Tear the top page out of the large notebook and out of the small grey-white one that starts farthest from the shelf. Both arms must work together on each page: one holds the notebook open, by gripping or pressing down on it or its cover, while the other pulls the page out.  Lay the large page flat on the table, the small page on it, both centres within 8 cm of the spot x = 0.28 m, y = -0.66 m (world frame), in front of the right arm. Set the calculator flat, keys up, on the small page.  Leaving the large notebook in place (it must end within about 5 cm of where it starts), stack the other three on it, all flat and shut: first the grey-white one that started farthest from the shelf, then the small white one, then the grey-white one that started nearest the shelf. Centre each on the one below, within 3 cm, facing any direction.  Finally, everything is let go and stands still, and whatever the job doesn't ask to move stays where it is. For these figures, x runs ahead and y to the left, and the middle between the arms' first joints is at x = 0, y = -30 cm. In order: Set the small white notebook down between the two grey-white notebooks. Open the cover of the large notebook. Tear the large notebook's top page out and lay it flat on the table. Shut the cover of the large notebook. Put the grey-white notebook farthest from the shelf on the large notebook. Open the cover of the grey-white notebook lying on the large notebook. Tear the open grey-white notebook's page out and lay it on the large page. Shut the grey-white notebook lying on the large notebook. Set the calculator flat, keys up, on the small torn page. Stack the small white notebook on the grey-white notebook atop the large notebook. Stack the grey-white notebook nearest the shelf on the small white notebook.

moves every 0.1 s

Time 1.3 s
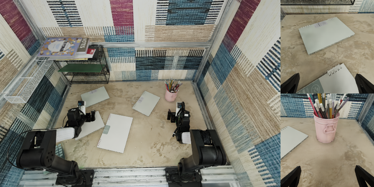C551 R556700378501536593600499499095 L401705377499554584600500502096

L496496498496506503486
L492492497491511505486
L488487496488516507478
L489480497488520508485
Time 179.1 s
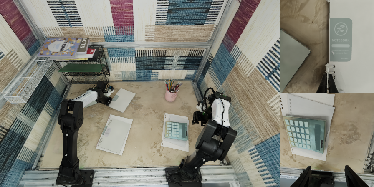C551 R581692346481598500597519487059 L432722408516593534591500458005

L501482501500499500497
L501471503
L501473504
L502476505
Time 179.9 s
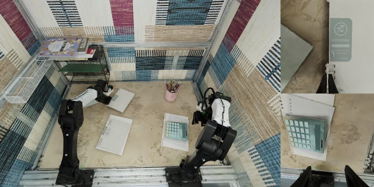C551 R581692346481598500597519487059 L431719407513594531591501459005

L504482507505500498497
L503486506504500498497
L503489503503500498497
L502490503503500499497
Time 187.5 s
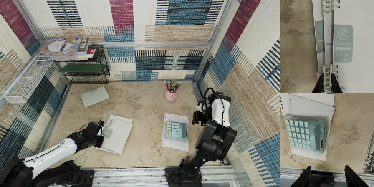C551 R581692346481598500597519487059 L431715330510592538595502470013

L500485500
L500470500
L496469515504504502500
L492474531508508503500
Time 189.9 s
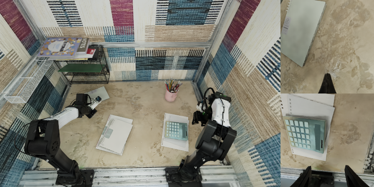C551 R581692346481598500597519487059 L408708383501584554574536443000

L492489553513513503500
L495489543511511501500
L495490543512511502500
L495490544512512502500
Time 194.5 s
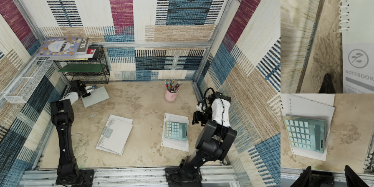C551 R581692346481598500597519487059 L383722444511562577535570438000

L502524494495499499500
L503531489493499499500
L503539486490499499500
L508538476490499498500
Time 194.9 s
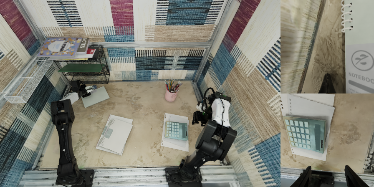C551 R581692346481598500597519487059 L383722445511561579535572440000

L513536467489499498500
L518536456483499495500
L522536448475498492500
L524536444469498488500
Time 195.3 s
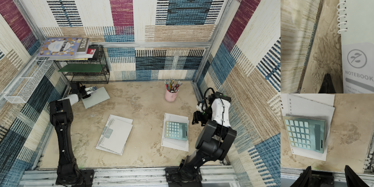C551 R581692346481598500597519487059 L384722441510559580535573441000

L527535440464498485500
L531533436462498483500
L535532433460499482500
L531531442465499485500
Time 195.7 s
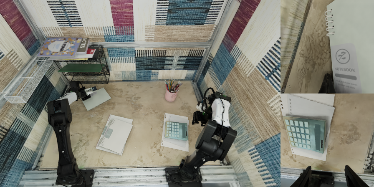C551 R581692346481598500597519487059 L387723433515571569542558430000

L531528442466500486500
L534527437464500485500
L537526431461500483500
L534526437465501486500
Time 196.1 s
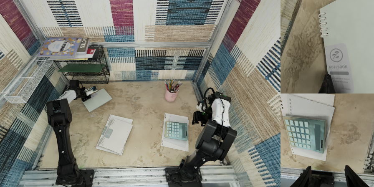C551 R581692346481598500597519487059 L390723427523580556548541422000

L535525434464501485500
L531524441468501488500
L528524447472501490500
L523513459478501492500
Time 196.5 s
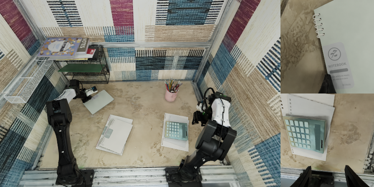C551 R581692346481598500597519487059 L393723422529584546550528418000

L520501469481501493500
L518490476484502494500
L515480487489502495500
L512487490492502495500
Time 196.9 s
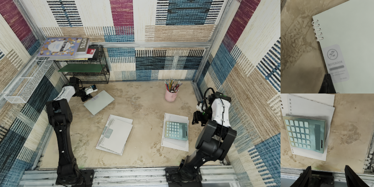C551 R581692346481598500597519487059 L395717420532586540551520416000

L511497488493501496500
L511507485492501496500
L510510485492501497500
L509510486492501497500
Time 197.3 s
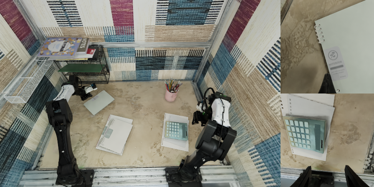C551 R581692346481598500597519487059 L395716419533586539550518416000

L509509487493501498500
L508508490494501498500
L507504494497500499500
L505502496
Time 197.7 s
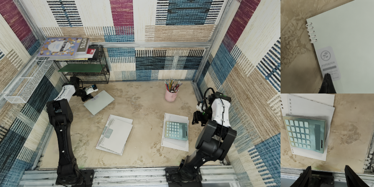C551 R581692346481598500597519487059 L397718417535587534550513414000

L502501498
hold
L498495502
L498495502
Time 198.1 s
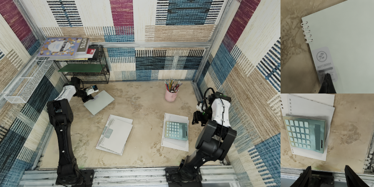C551 R581692346481598500597519487059 L398719416535588532550511414000

L498495502
L498495502
L498495502
L499495502
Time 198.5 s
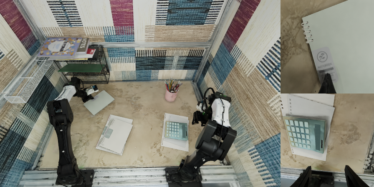C551 R581692346481598500597519487059 L398719416535588533550512414000

L499495501
L499495501
L500496501
L500496501
L500496501
L499496501
L499496501
L500496501
L493489498497494500514
L485483495494488499509
L479481494493485499513
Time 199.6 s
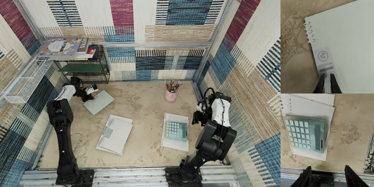C551 R581692346481598500597519487059 L398718416535588532553510416012

L477482493493485500505
L475487492493486501500
L480492493493488501500
L484496493494490501508
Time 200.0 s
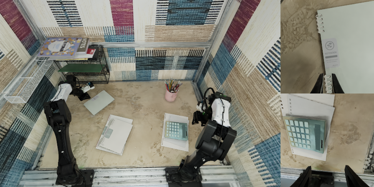C551 R581692346481598500597519487059 L392713415532589532565504424018

L486496494494491502508
L486497495494491502505
L484496496495490502500
L483497496495490502500
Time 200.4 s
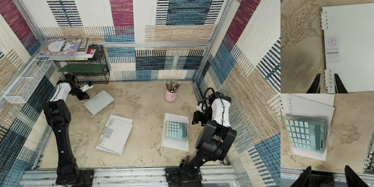C551 R581692346481598500597519487059 L390711414530590531570501429024

L485501495495492501500
L488500496496494502500
L491501498497496502500
L493502498498498502500
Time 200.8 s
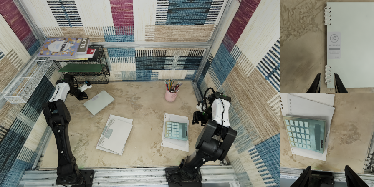C551 R581692346481598500597519487059 L388711413528591530573499432024

L493502499
L493503499
L494502500
L495503500
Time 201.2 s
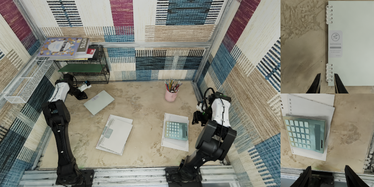C551 R581692346481598500597519487059 L387710413527592530574500433024

L497504500
L499506499
L500506499
L501506499
L501505499
L501505499
L501505499
L501505499
L501505499
L501505499
L501505499
L501505499
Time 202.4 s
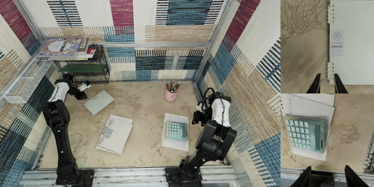C551 R581692346481598500597519487059 L386710413526592530574500433024

L501504499
L501503499
hold
hold
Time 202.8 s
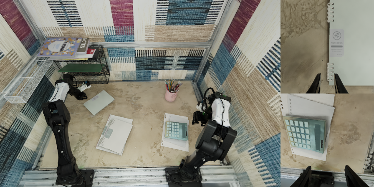C551 R581692346481598500597519487059 L386711413526592529574500433024

hold
L499509498
L498518496
L497525495
L494521498502499501500
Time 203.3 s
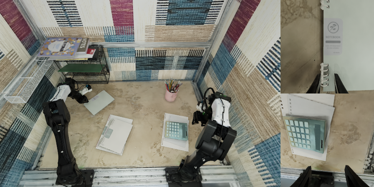C551 R581692346481598500597519487059 L387720409527593524575496434024

L493510504504499501500
L495505504504499501500
L496507501502500502500
L496511499500500503500
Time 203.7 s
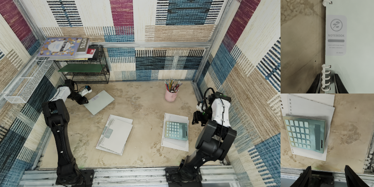C551 R581692346481598500597519487059 L386721409529592527575496434024

L496515498499500503500
L495519497498500504500
L495518497498500504488
L496518497498500504488
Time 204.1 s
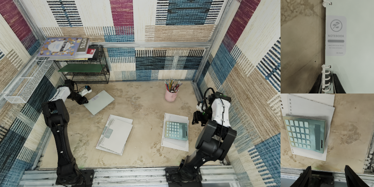C551 R581692346481598500597519487059 L386722410529592528575496434016

L496518497498500504493
L498514497497500503500
L499513495497500502500
L499513495497500502500
L498513495497500503488
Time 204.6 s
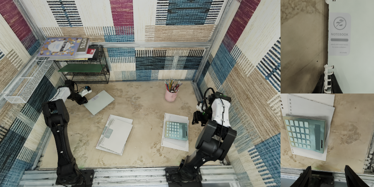C551 R581692346481598500597519487059 L385723410527592528575498434009

L499513495497500503488
L499514495497500502500
L499514494496500502500
L498514494496500502500
L499514494496500502497
L499514494496500502497
L499514495496500502497
L499514495496500502497
L500503497498500502497
L500492499
L500481500500500502497
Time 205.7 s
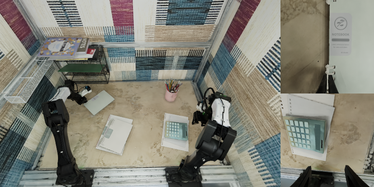C551 R581692346481598500597519487059 L385722410527592528575498434005

L500471502
L500473503
L501476504
L502483503503500499497
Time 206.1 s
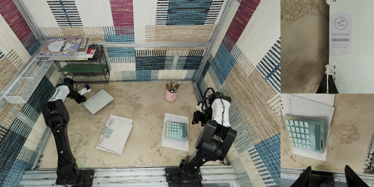C551 R581692346481598500597519487059 L384719410525593527575499434005

L503486503503501499497
L504486504503501499497
L505486504503501499497
L503486505504501499497
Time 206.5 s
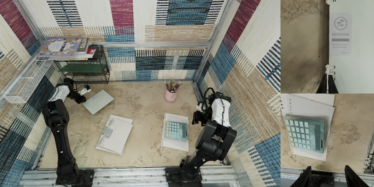C551 R581692346481598500597519487059 L384719409525593526575498434005

L502486505504500499497
L501486505504500499497
L502486505504500499497
L502487505504500499497
L502487505504500499497
L501488504503500500497
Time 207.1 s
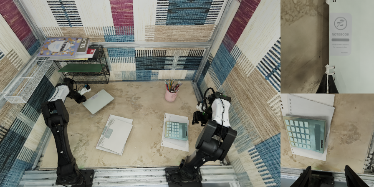C551 R581692346481598500597519487059 L384717410526593527575498434005

L500491503
L500496501
hold
L500503498
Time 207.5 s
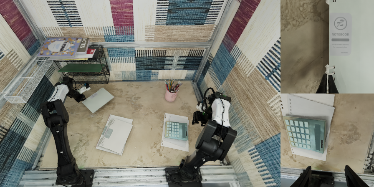C551 R581692346481598500597519487059 L384715411526592529575500434005

L500504498
L500504498
L500504498
L500504498
L500504498
L500504498
L500504498
L500504498
L510492482499497500497
L520480467499494500497
L524472460500493500496
L523464471505494502496
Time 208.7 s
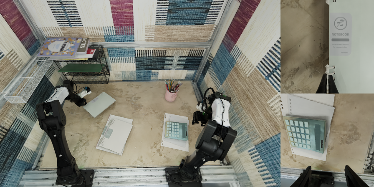C551 R581692346481598500597519487059 L391712397527593525578494438005

L518469480507493503496
L515482477505493503496
L515491473502492503496
L516494472502493504496
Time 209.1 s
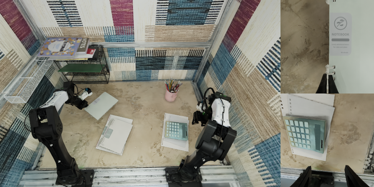C551 R581692346481598500597519487059 L399705386526592528581495442005

L516492473502493504496
L516491474503493504496
L515491475504492504496
L515495474503492504496
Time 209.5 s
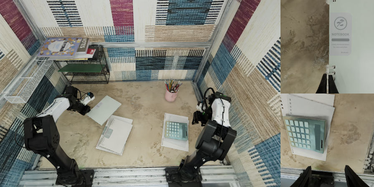C551 R581692346481598500597519487059 L406702374523593530584496446005

L516497473503492503496
L515498474503492503496
L515499473503492503496
L515500474503492504496
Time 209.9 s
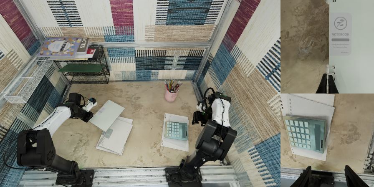C551 R581692346481598500597519487059 L414701361522593531587496450005

L515500475503491504496
L515502474503491504496
L515504474503490503496
L514505475503490503496
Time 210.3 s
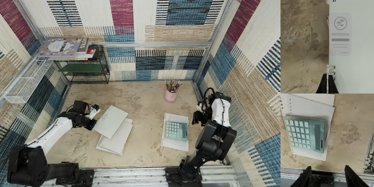C551 R581692346481598500597519487059 L422701348520593532589497454005

L514507476503489503496
L514507477503489503496
L513508477503488504496
L512510479504487504496
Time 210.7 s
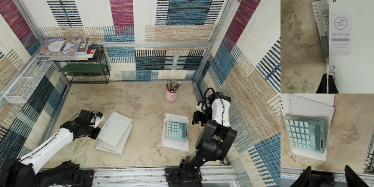C551 R581692346481598500597519487059 L428703338518593532590497457005

L509511483504487504496
L506511488504487503496
L503508495505487503496
L502505500505489503496
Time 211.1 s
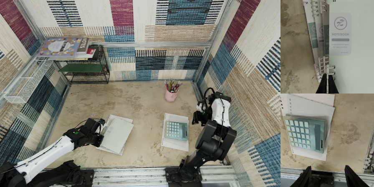C551 R581692346481598500597519487059 L433708327515594531593498463005

L500506506506491503496
L498507511506492503496
L496508514507494503497
L497507515507496503497
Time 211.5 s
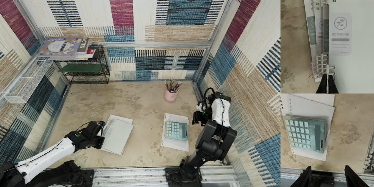C551 R581692346481598500597519487059 L434710326513594532594498467005

L498505515507497503497
L498506515506497503497
L498507515506497503497
L498507514506498503497
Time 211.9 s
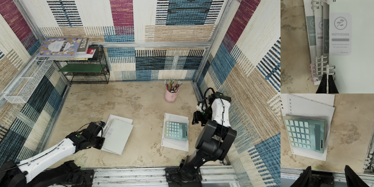C551 R581692346481598500597519487059 L434712326513594532595498468005

L497505513506498503514
L498501514506498503505
L497500514505498503500
L495502510504498505500
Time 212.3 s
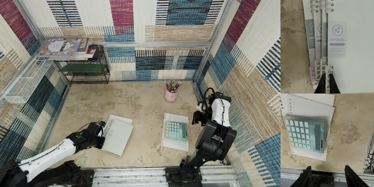C551 R581692346481598500597519487059 L435712327515592535595497468008

L494503508503498505500
L494503507502498505500
L495502505502498504500
L496501503501499503506
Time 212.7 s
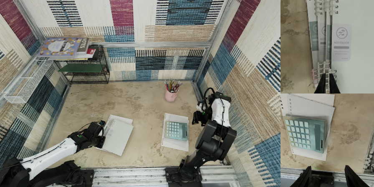C551 R581692346481598500597519487059 L434713329512592537595500469008

L498500502501500502506
hold
hold
hold
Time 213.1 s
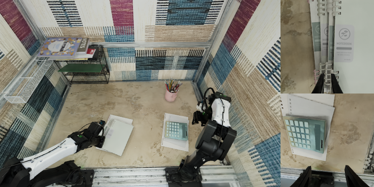C551 R581692346481598500597519487059 L433713329510592538595502470014

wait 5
L501485499
L501469499
L492455505500495499521
L482448508500489499521
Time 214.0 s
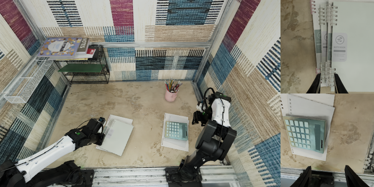C551 R581692346481598500597519487059 L433703332510591540596502471029

L467457510498484500529
L457467510496481501519
L457480508495482502528
L465488505495486501519
